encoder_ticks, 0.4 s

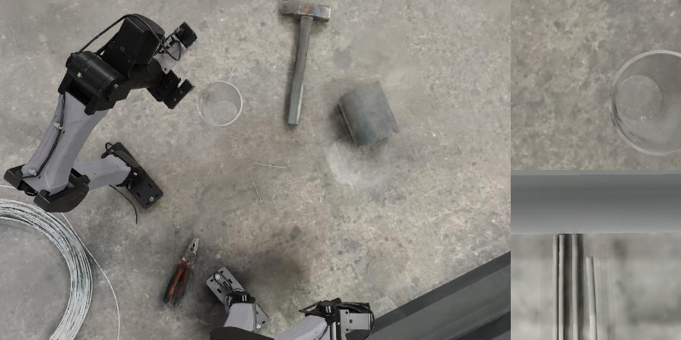R joints -38 84 38 -33 24 64, 155 -431 25, -12 -40 -91, -97 26 1, 2. L joints 11 77 98 -84 5 10, 274 273 313, 45 1 -89, 0 -100 0, 92. Camera 241 -27 1134, 3 4 -100, 76 -65 0
1611,3008,2483,1671,2318,2781,2,2177,2921,3168,1087,2110,2163,92

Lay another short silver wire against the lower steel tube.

1602,3018,2483,1685,2317,2772,0,2177,2921,3168,1087,2110,2163,92
